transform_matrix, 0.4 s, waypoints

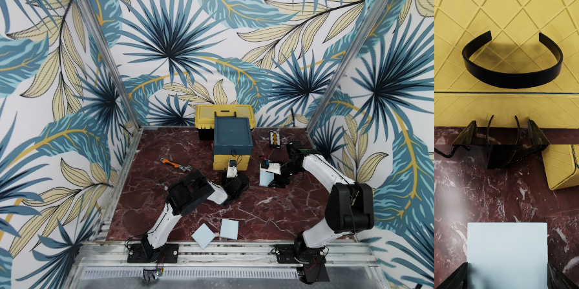R 301 -213 103, 10 46 -88, 98 -18 2, 74. L 387 -28 39, 94 0 -34, 0 -100 0, 48. Camera -131 63 877, 64 -2 -77, 0 -100 2
right matrix: 0.150 0.984 0.101 0.301 0.870 -0.179 0.459 -0.213 0.469 0.019 -0.883 0.103; gripper: 0.074
left matrix: 0.341 0.003 0.940 0.387 -0.001 -1.000 0.004 -0.028 0.940 -0.002 -0.341 0.039; gripper: 0.048

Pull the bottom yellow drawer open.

right matrix: 0.149 0.984 0.100 0.301 0.870 -0.179 0.459 -0.213 0.469 0.019 -0.883 0.103; gripper: 0.056
left matrix: 0.353 -0.020 0.935 0.387 -0.012 -1.000 -0.017 -0.031 0.935 -0.005 -0.353 0.038
